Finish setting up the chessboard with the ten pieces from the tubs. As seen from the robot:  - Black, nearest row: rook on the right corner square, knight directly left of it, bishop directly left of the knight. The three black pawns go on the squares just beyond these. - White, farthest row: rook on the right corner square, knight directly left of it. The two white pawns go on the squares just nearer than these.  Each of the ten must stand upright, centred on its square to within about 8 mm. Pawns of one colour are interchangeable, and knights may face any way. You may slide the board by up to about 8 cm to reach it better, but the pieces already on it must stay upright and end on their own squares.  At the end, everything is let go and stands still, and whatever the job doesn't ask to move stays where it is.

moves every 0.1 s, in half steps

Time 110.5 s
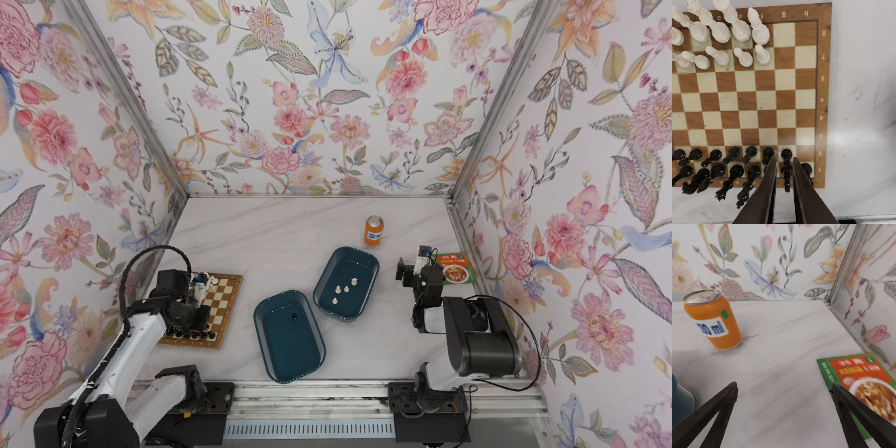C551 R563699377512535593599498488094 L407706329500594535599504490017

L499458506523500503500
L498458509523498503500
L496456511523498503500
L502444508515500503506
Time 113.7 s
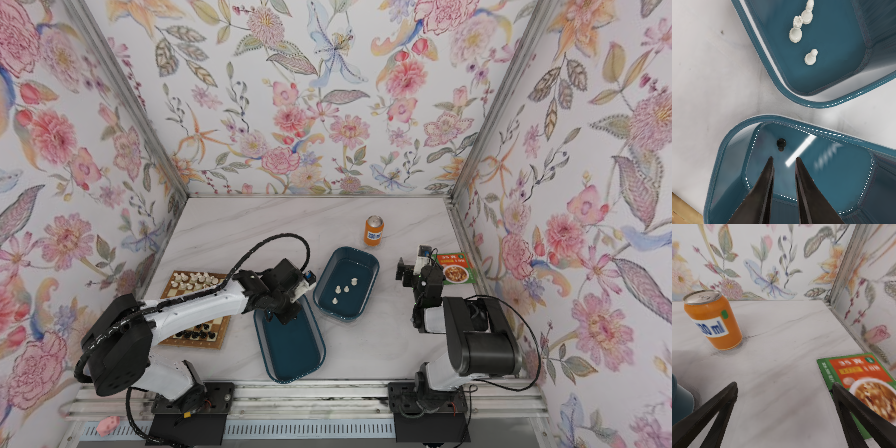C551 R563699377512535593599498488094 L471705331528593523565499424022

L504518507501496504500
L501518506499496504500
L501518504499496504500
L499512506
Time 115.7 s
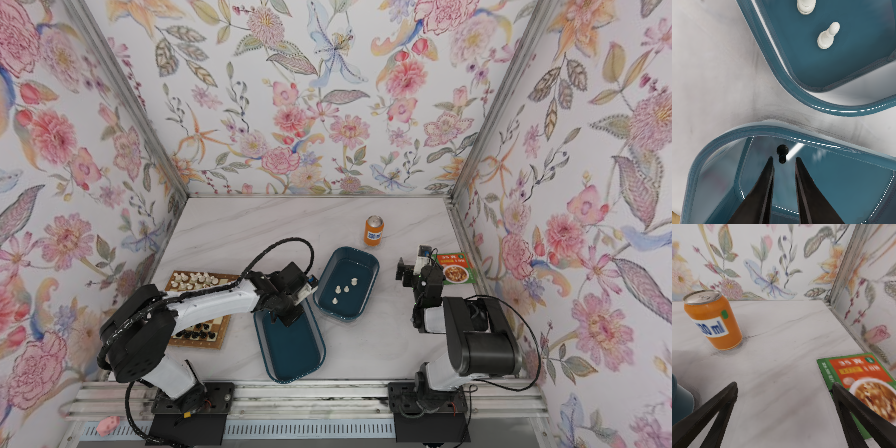C551 R563699377512535593599498488094 L471712331522596519567500425022

L492526500494498508500
L494518499495498505500
L494512501
L497504503498498502495
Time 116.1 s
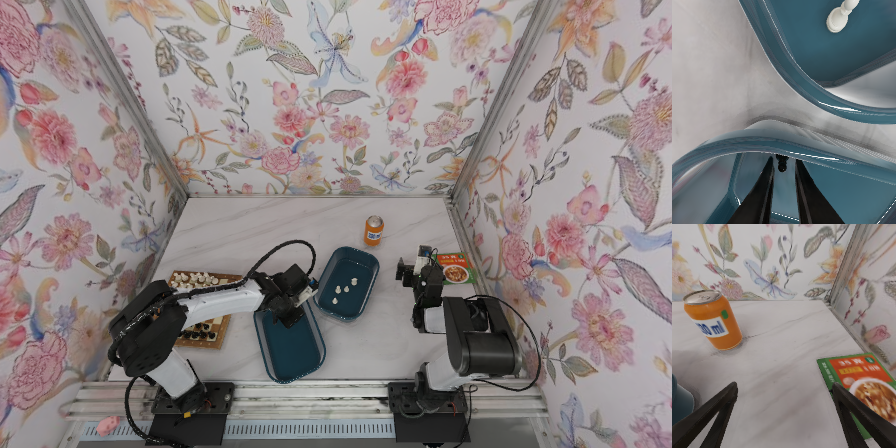C551 R563699377512535593599498488094 L470715331519597517567500425022

L497500503500498502495
L497500503498498502494
L497500503500500500494
L497498503498500500494
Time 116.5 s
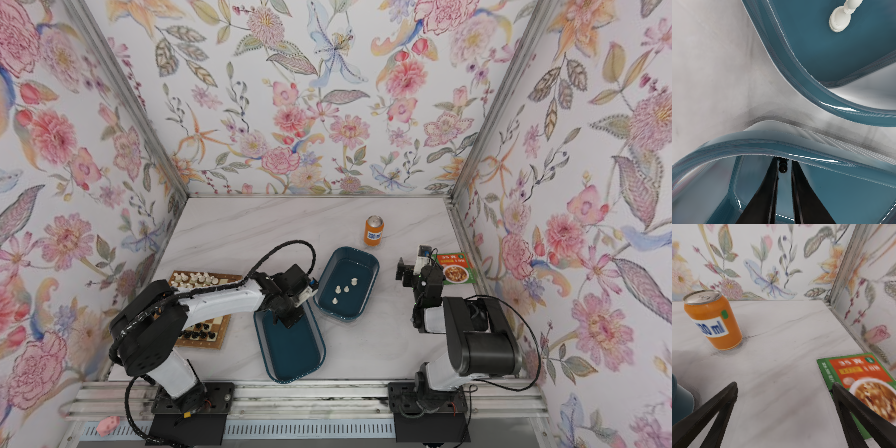C551 R563699377512535593599498488094 L470716331518597517567500426015

L497498503500500500495
L496498501498500500495
L496498501498500500495
L496498501498500500495
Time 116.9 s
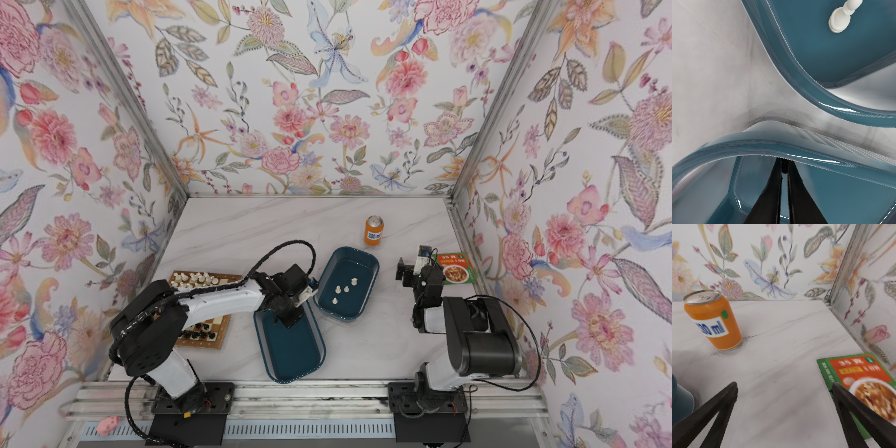C551 R563699377512535593599498488094 L470716331519597517567500426007

L496498501498500500495
L496498501498500500495
L496498501498500500495
L499484504503500497507
L503468505506500492500
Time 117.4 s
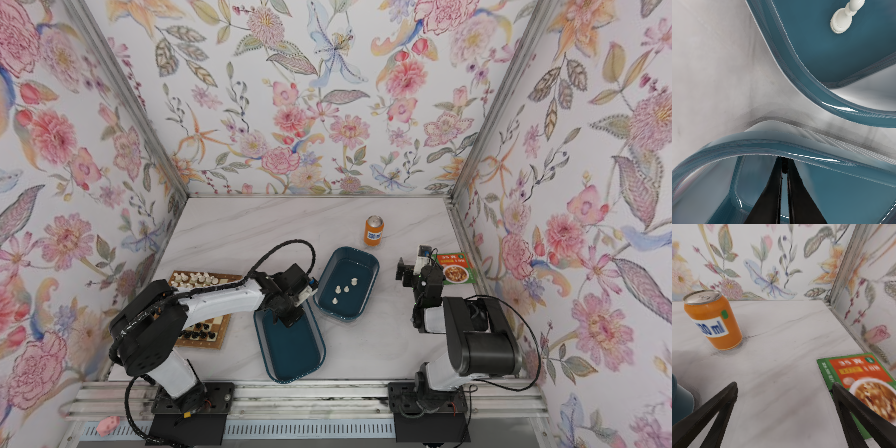C551 R563699377512535593599498488094 L470716331518597517567500426007

L506454507510500490500
L508440510513500485500
L510436510515500484500
L510436510515500484500
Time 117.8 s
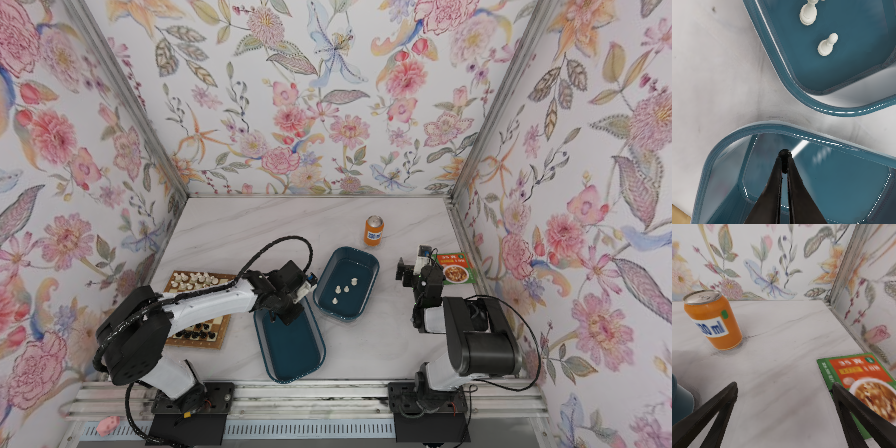C551 R563699377512535593599498488094 L471709333524595522567500426007

L502430508511498487500
L493422504510498490500
L459410499508492492500
L428406491507484494500
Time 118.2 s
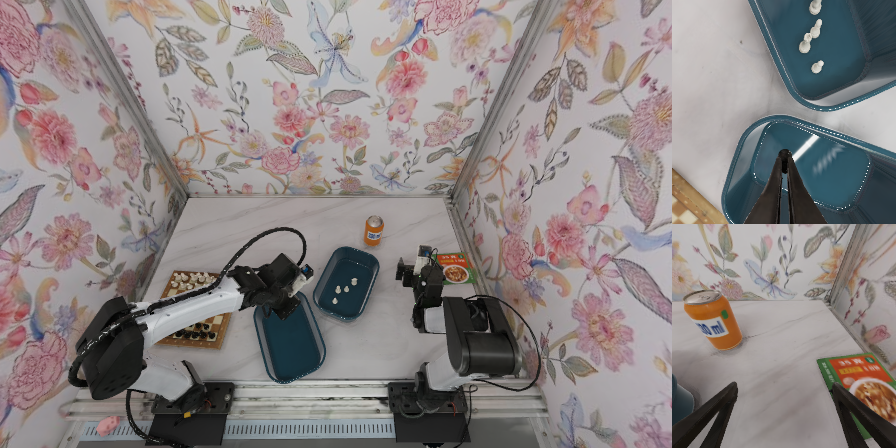C551 R563699377512535593599498488094 L469698334528592528570500428007

L409422486505480497500
L408440482503480497500
L412458481500480500500
L407476478498476500500
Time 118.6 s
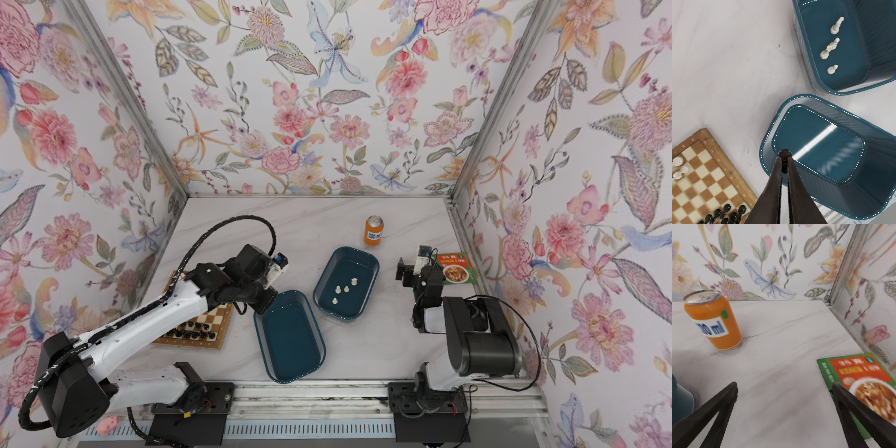C551 R563699377512535593599498488094 L456686334528589535578500438007

L406486474498474502500
L406488472498474500500
L406488474498472500500
L406492476500468500500
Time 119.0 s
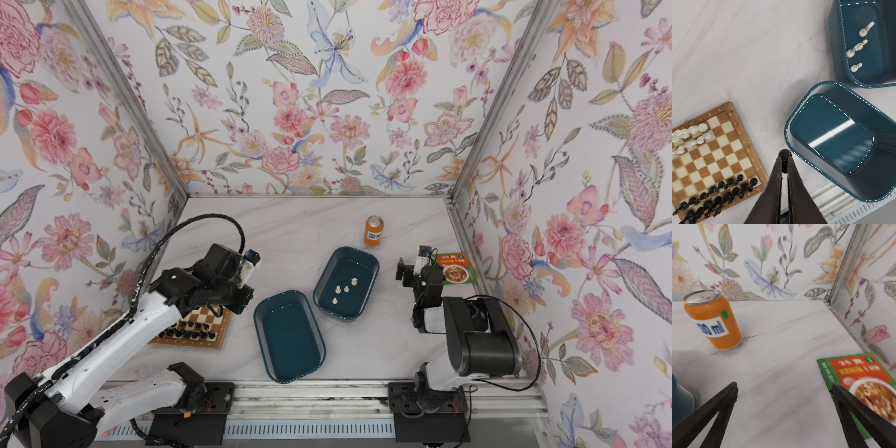C551 R563699377512535593599498488094 L443682333523589540586500449007

L417498476498472500500
L419508475498468502500
L417512478496466501500
L434516480496472501500
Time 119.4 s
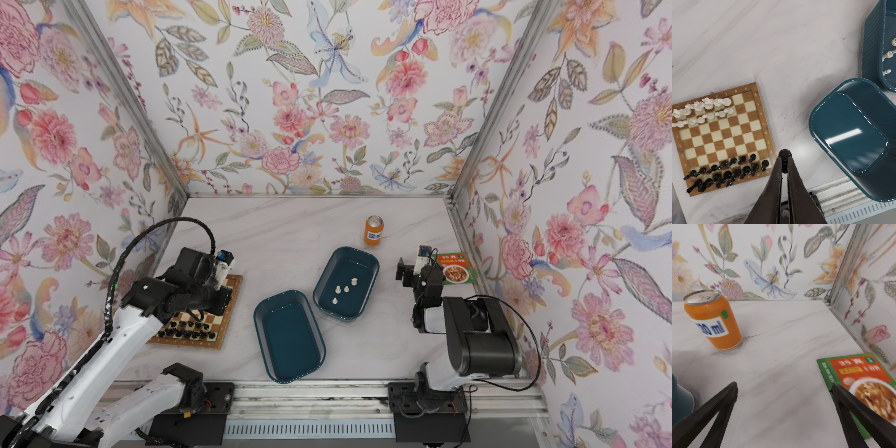C551 R563699377512535593599498488094 L428680332514588545595500469007

L436528481496470501500
L437542483498468500500
L444542486498472500500
L455552492502478500500
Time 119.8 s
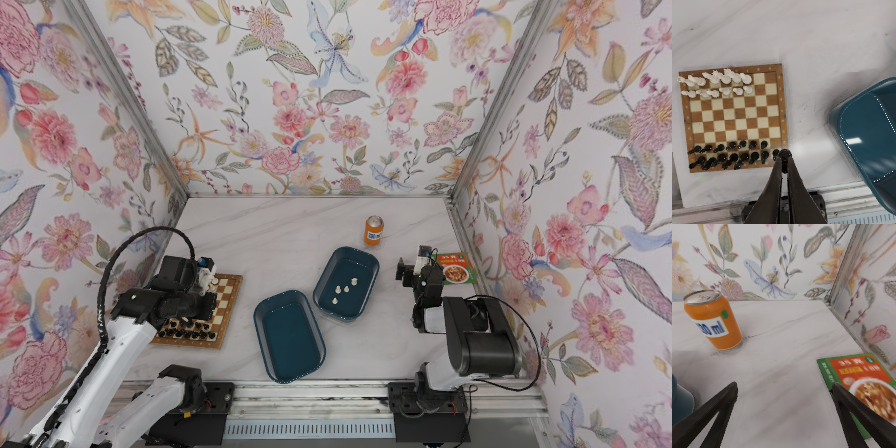C551 R563699377512535593599498488094 L418686330506590544599500486007

L469560501504484499500
L474568502504486501500
L483546508506490501500
L491534514508494500500
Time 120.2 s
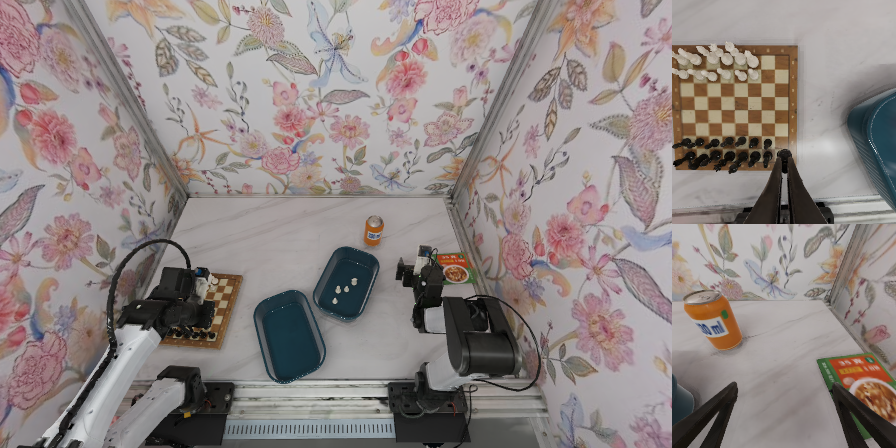C551 R563699377512535593599498488094 L415695328503591542600500493007

L493532514508496500500
L494536510504496501500
L495534507
L498526509504498499500
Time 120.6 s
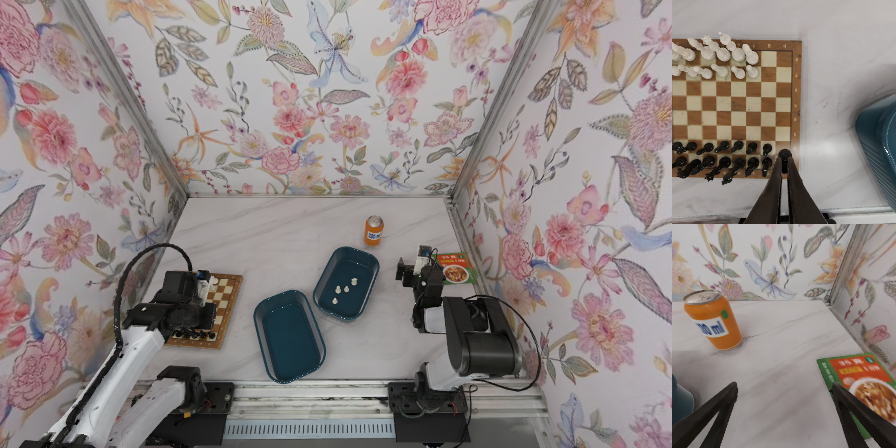C551 R563699377512535593599498488094 L414699329502591542600500494007

L498520509
L497520507500498500500
L498522502496500501500
L498526500492500502500
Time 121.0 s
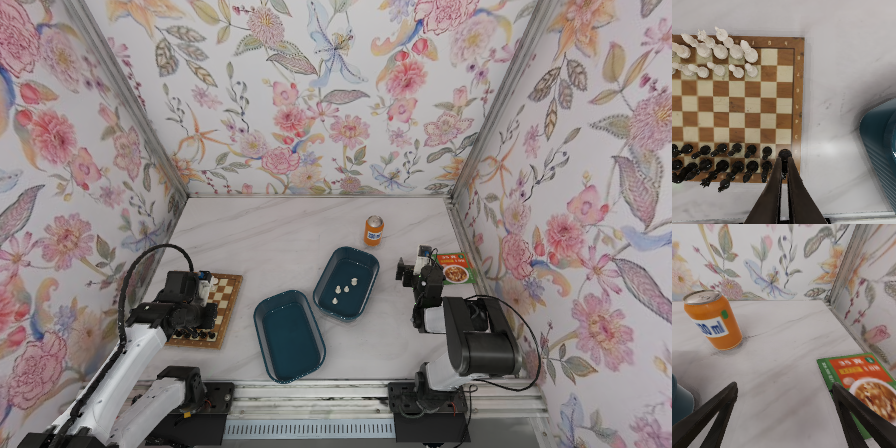C551 R563699377512535593599498488094 L414701329502591541600500495007

L499528496490500500500
L500522498494500501500
L500514498
L498510500
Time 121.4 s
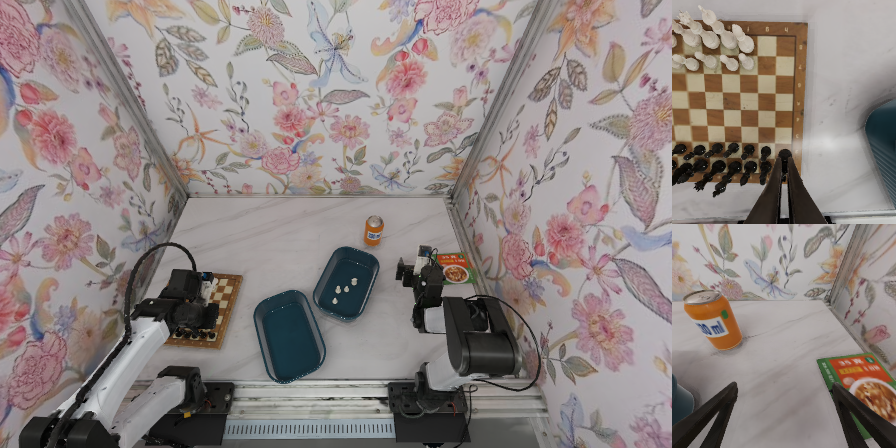C551 R563699377512535593599498488094 L414704329502593536600500495007

L498510500
L498510500
L500510498
L500510498
L500510498
L500510498
L500510498
L500510498
L500510498
L500510498
L498510498
L498508498
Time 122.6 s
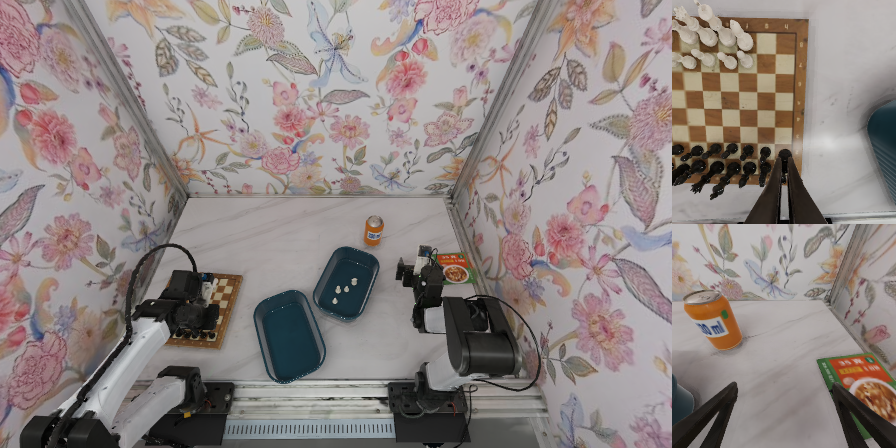C551 R563699377512535593599498488094 L414705328502593536600500495007

hold
hold
hold
hold
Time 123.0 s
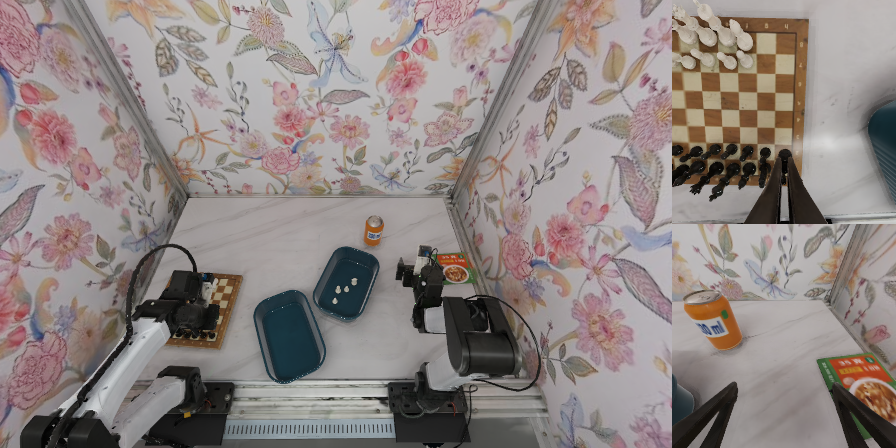C551 R563699377512535593599498488094 L414705329502593536600500495007

hold
hold
hold
hold
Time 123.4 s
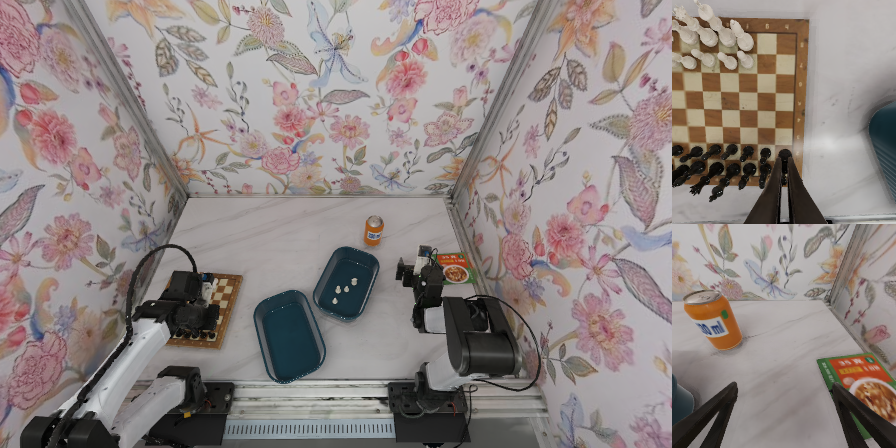C551 R563699377512535593599498488094 L414705329502593537600500495007

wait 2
L498508500494498499500
L496514499490496500500
L497524495484498500500
L498530492480498500500
L500530490480500500500
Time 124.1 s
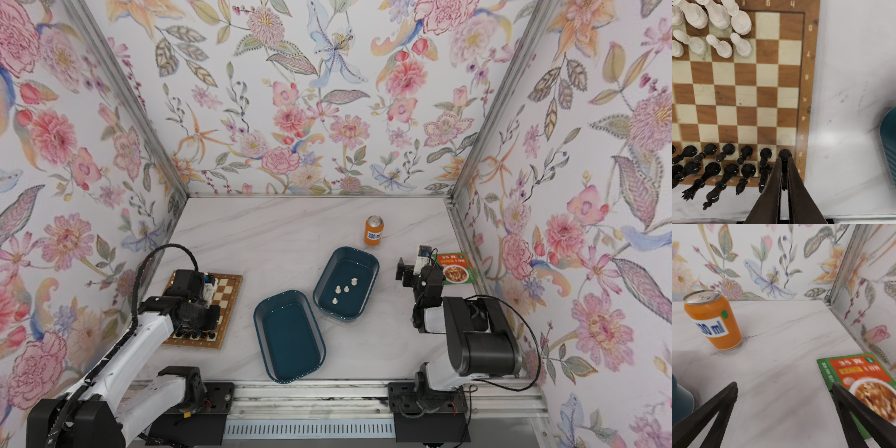C551 R563699377512535593599498488094 L413709327501596529600500496007

L500526490482500500500
L500518492485500499500
L501512496490500500500
L502506498494500499514
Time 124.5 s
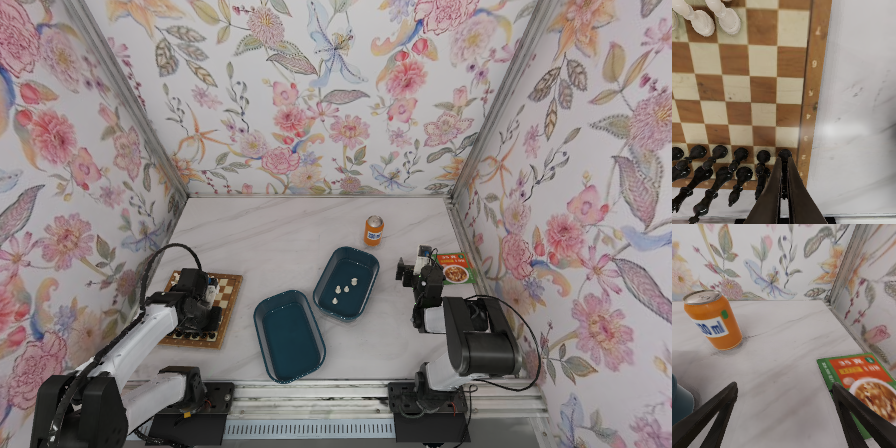C551 R563699377512535593599498488094 L413712326500598521600500497009

L502502498496500499510
L502498498498500498505
hold
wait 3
L503484503508500498500
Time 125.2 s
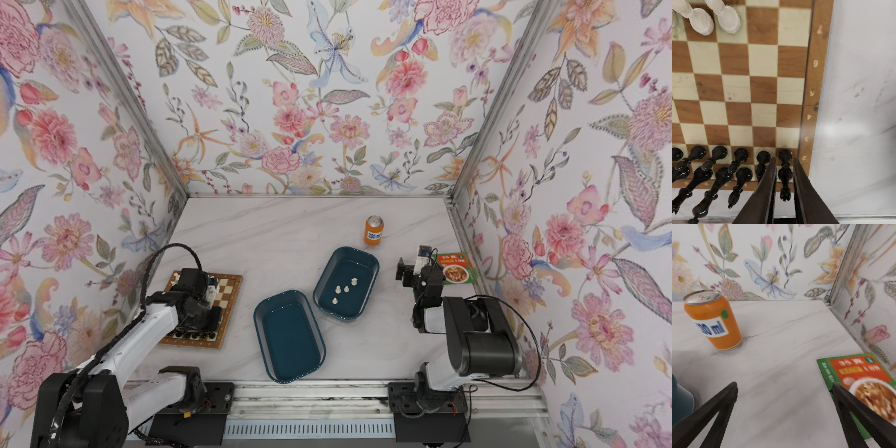C551 R563699377512535593599498488094 L413712326500598521600500497018

L502468510516500498500
L503454516526500498500
L502450516529500500500
L503450516529500500500
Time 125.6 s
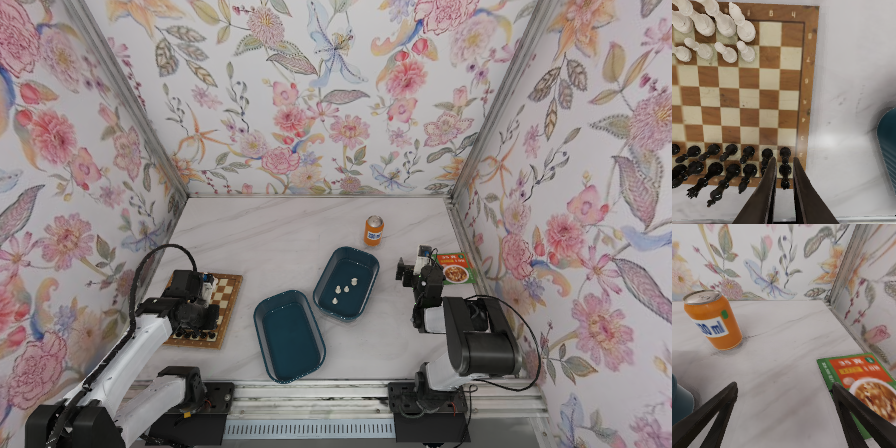C551 R563699377512535593599498488094 L413706329501594535600501497018

L505452515526502498500
L523446513516510498513
L540440514508518498513
L565442516504526499508
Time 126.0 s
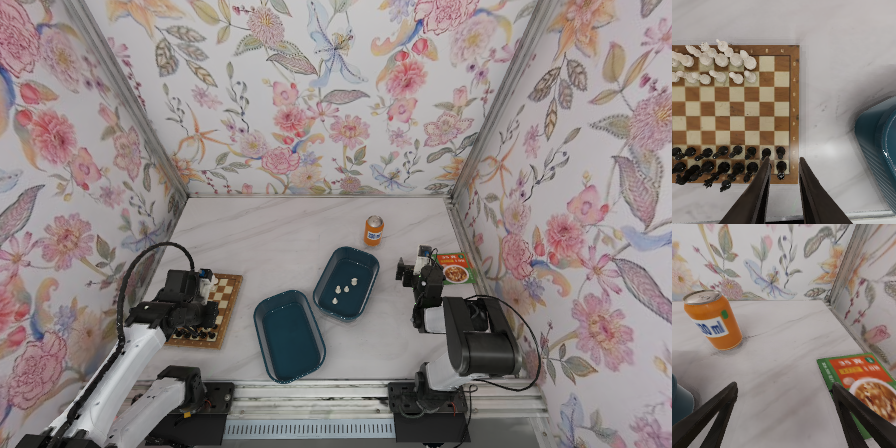C551 R563699377512535593599498488094 L415699330503590543600501493030

L580456517502530500500
L576474510498528500500
L576482512498524500500
L580482517500522500500
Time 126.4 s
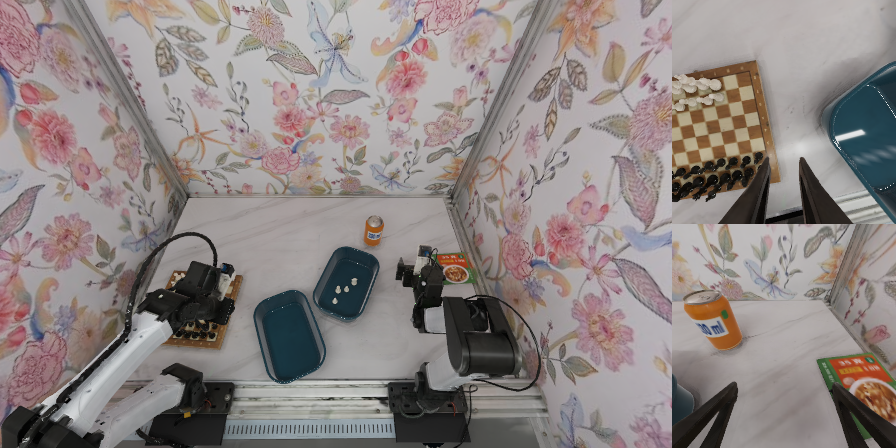C551 R563699377512535593599498488094 L429695330511591540596501472030

L589482521502524500500
L562484521505514497500
L563484525507512496500
L574482527509512496500
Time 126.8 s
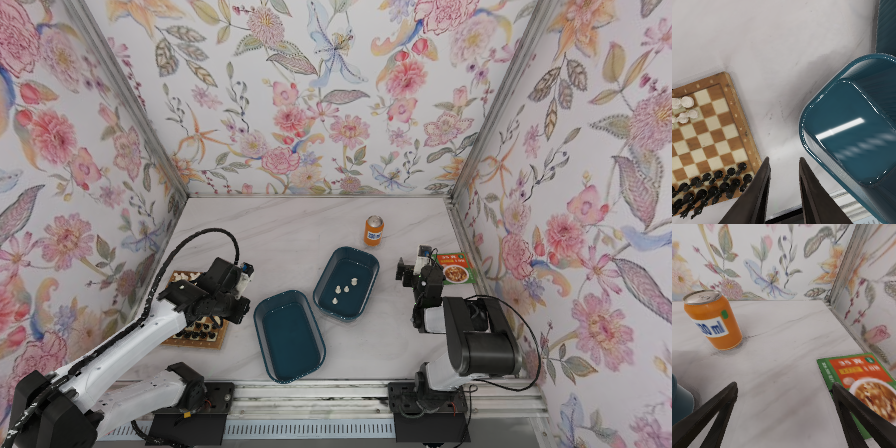C551 R563699377512535593599498488094 L438695331514592536592501460030

L593484530507516496500
L574484527507510494500
L570484527509508494500
L578484528509508494500
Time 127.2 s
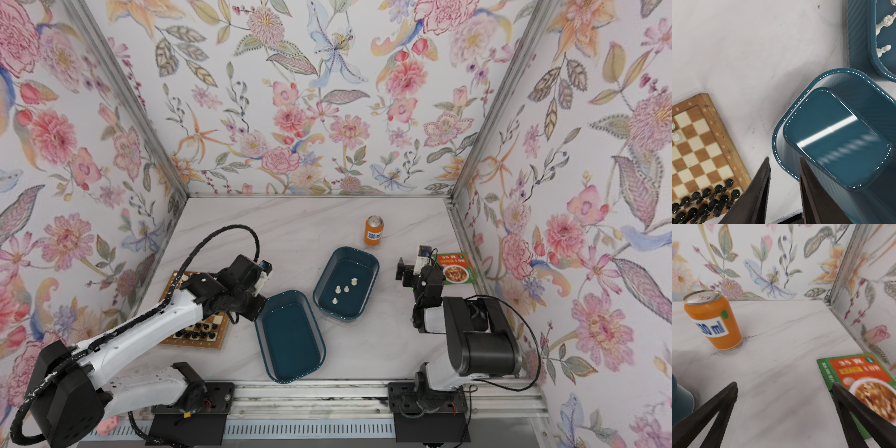C551 R563699377512535593599498488094 L448695332517593534588501453030

L596486528507512494500
L575486524507508494500
L573484525507504494500
L579484523507504494500
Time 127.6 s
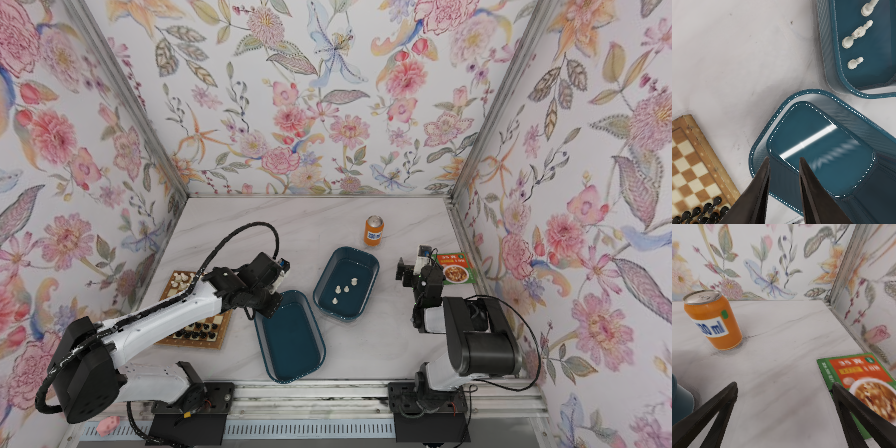C551 R563699377512535593599498488094 L460695334520593533584501446030

L600486525505506495500
L576490520505504495500
L574490520505502495500
L578490519505500497500
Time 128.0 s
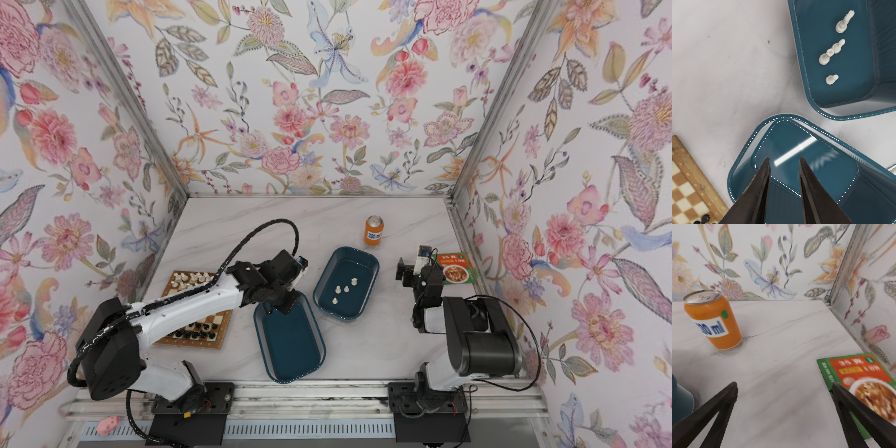C551 R563699377512535593599498488094 L471695337521592532582501443030

L597490521505504497500
L573492514
L569492513
L573490514
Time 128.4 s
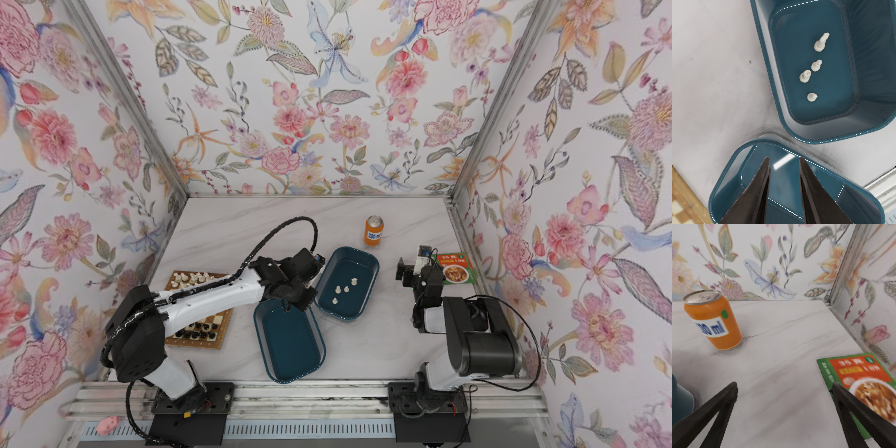C551 R563699377512535593599498488094 L483695339523592532580501441030

L585492516503500497500
L566496510
L548498506
L540498503
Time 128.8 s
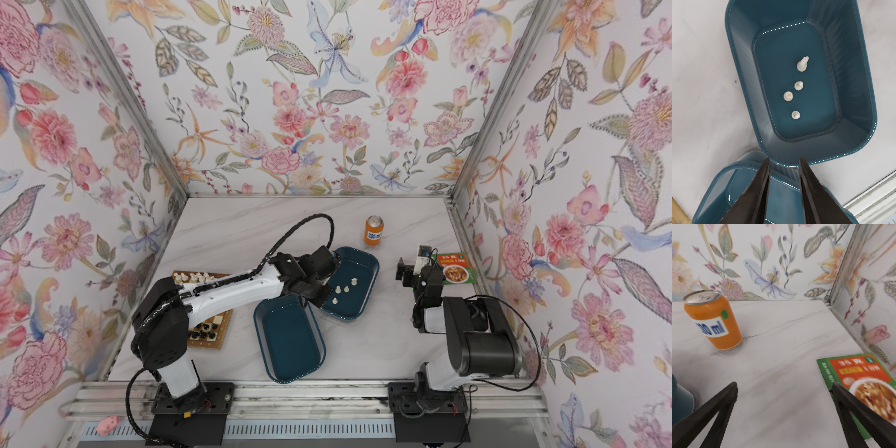C551 R563699377512535593599498488094 L492695341524592532580500440030

L544496504
L541498501
L533498501
L522498499
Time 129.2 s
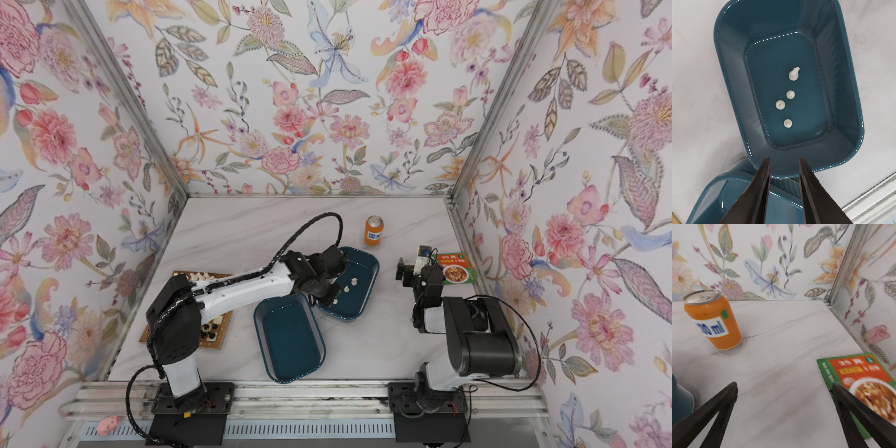C551 R563699377512535593599498488094 L498695342524592532580500440030

L522498499500500502500
L522498499
L527500500
L526500498
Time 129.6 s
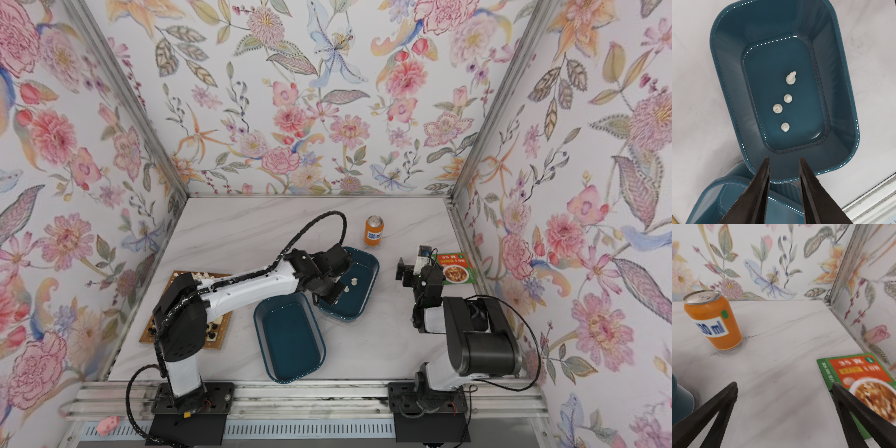C551 R563699377512535593599498488094 L500695342524592531579500439030

L522500497
L518500496
L511500495
L512498497
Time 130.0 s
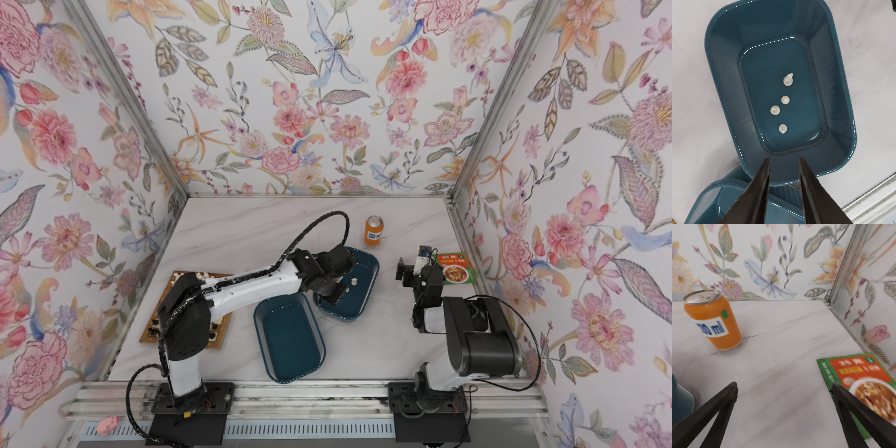C551 R563699377512535593599498488094 L501695342523592531579500439030

L512498497
L512498497
L512500497
L510500498
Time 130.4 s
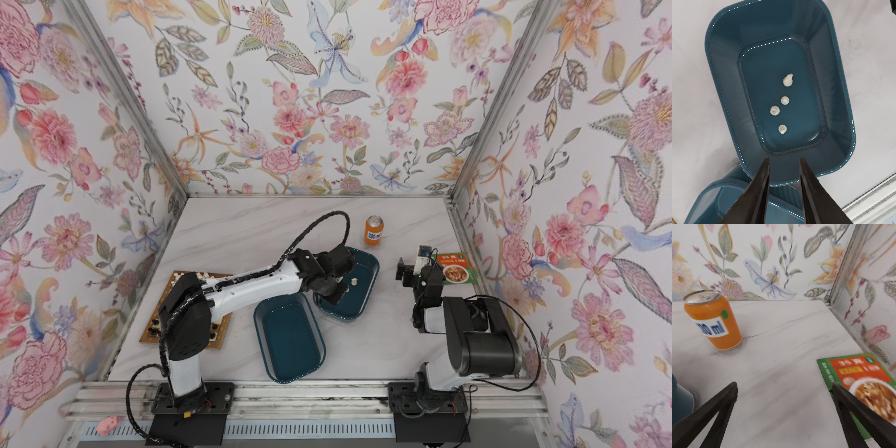C551 R563699377512535593599498488094 L501695342523592531579501439030

L507500496
L506498499
L506498499
L506498499
L506498499
L506498499
L506500499
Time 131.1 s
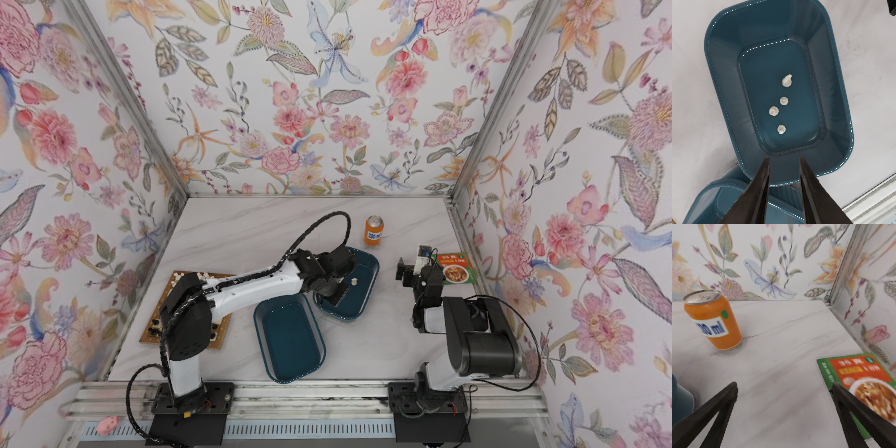C551 R563699377512535593599498488094 L502695342523592532579501439030

L504500499
hold
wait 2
L502512508487498507495
L500524518476498513495
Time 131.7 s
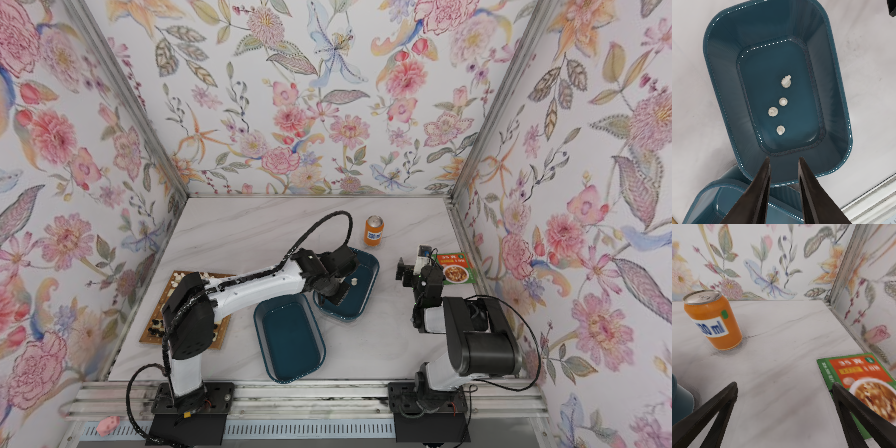C551 R563699377512535593599498488094 L503695342522592531580501440029

L500538520466498520500
L488548511456500524500
L478548501462500521500
L475542489471502515500
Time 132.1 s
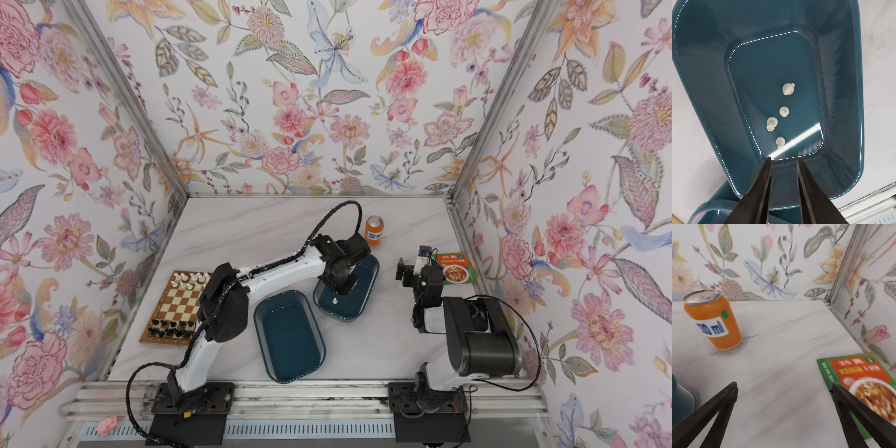C551 R563699377512535593599498488094 L506700348514597519581500442026

L475534481480504511500
L484524485487504505500
L490524492488504503500
L490522494490504502500
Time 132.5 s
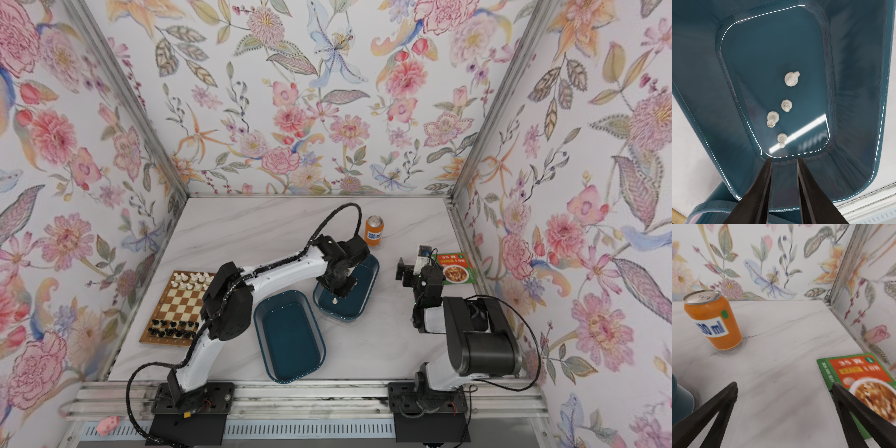C551 R563699377512535593599498488094 L504704347510599514581500441026

L490526494490502502500
L488526494491502504500
L488528494491502504500
L488526494491502504500
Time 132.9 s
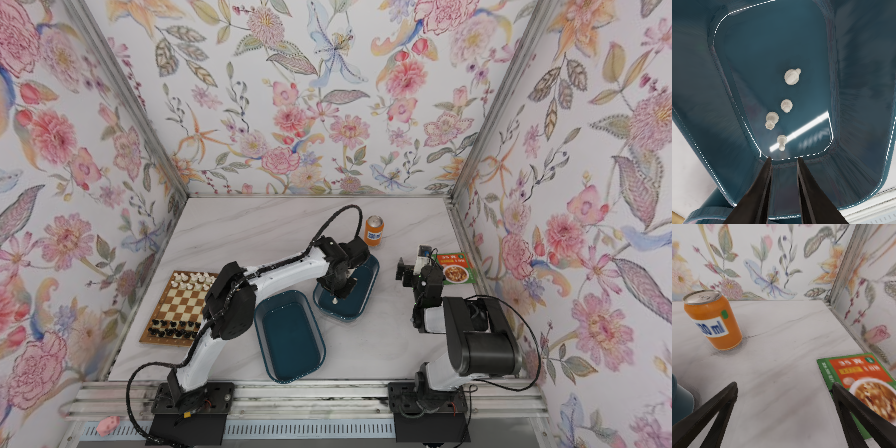C551 R563699377512535593599498488094 L504705346509599513581501441026

L490522494490502502500
L491516496492502502500
L491512496492502500500
L491510496492502500500
L491512496492502500500
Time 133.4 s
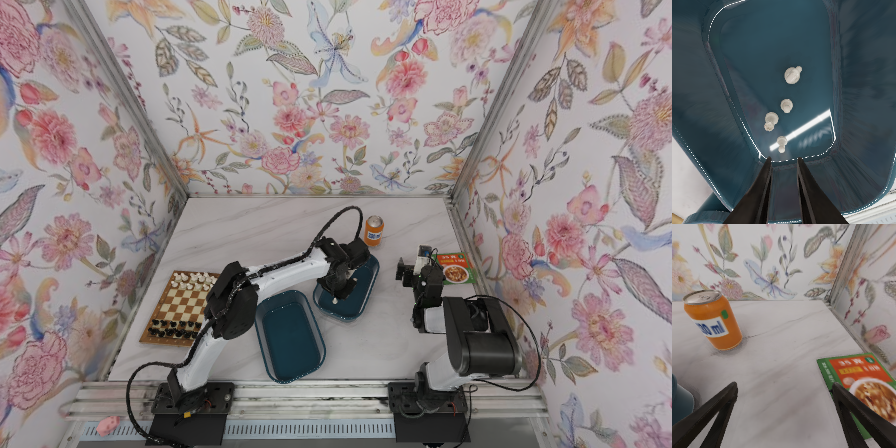C551 R563699377512535593599498488094 L504707346508599512581501441026

L491510496492502500500
L491512496494502501500
L491512496494502501500
L489510498494502501500
L491510496492502500500
L491510496492502500500
L491512496492502500500
L491510498494502501500
L489512498494502501500
L489510498494502501500
L491510496492502500500
L491510496492502500500
L491512496492502500500
L491510498494502501500
L489512498494502501500
L491510496494502501500
L491510496492502500500
L491512496492502500500
L491510496492502500500
L491510498494502501500
L488522494493502504500
L487532495491502504500
L486538493489502507500
L488536490489502507500
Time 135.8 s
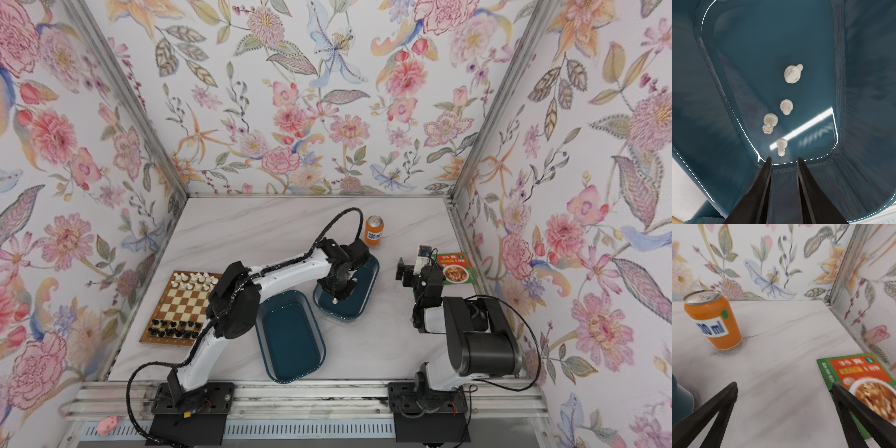C551 R563699377512535593599498488094 L504709346507599511581501441026

L486534491489502507500
L486530491489502505500
L486528491489502505500
L486530491489502505500
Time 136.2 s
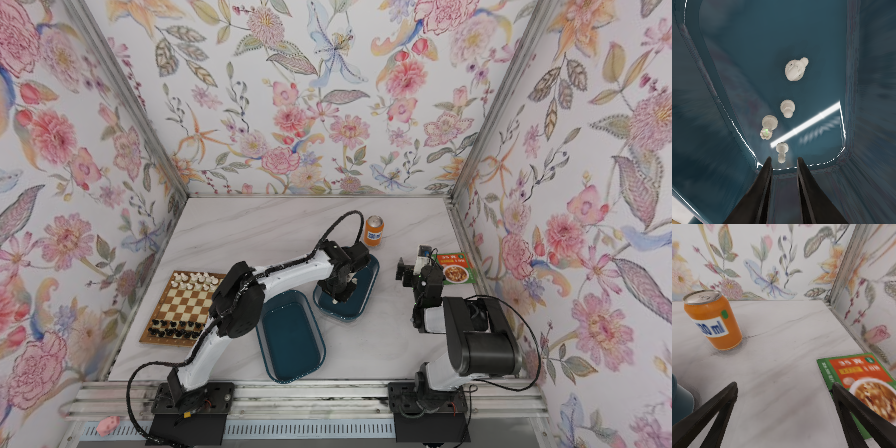C551 R563699377512535593599498488094 L504712346504599509581502441026

L486528491489502505500
L488522492491502504500
L488516494492502502500
L490512494492502502500
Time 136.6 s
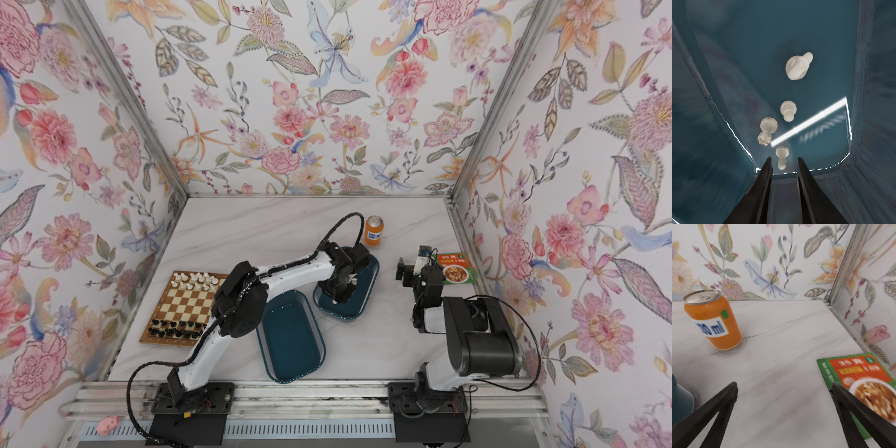C551 R563699377512535593599498488094 L503714345503600509581502441026

L490512494492502500500
L490512494492502500500
L490512494492502502500
L488512494492502502500
L488512494492502502500
L490510494492502502500
L490510494492502502500
L490510494492502502500
L490510494492502500500
L490510494492502500500
L490508494494502501500
L489508496
L489508496
L489508496
L489508496
L489508496494500501500
